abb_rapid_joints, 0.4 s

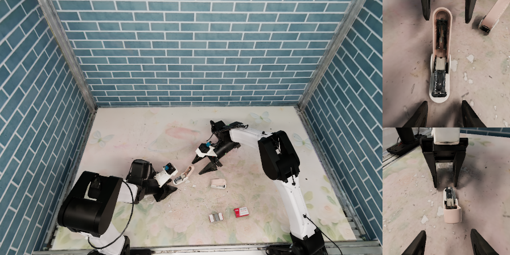R joints 26 140 104 -58 -64 -93, 334 28 51, -42 79 -44, 89 46 -3, 55. L joints -12 92 23 18 37 32, 272 139 15, 35 -70 -63, -87 -50 6, 43. Camera -142 87 880, 64 -3 -77, -3 -100 2
T_ROB_R: MoveAbsJ [26.1,139.5,104.3,-58.2,-64.0,-92.5], vmax, fine, tool0;
T_ROB_R: g_MoveTo 55.2;
T_ROB_L: MoveAbsJ [-12.3,92.4,22.7,18.2,36.8,32.3], vmax, fine, tool0;
T_ROB_L: g_MoveTo 43.4;

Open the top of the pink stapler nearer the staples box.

T_ROB_R: MoveAbsJ [22.7,112.1,68.4,-30.2,-55.0,-69.7], vmax, fine, tool0;
T_ROB_R: g_MoveTo 55.0;
T_ROB_L: MoveAbsJ [-13.1,82.2,24.1,10.4,41.5,33.6], vmax, fine, tool0;
T_ROB_L: g_MoveTo 44.9;
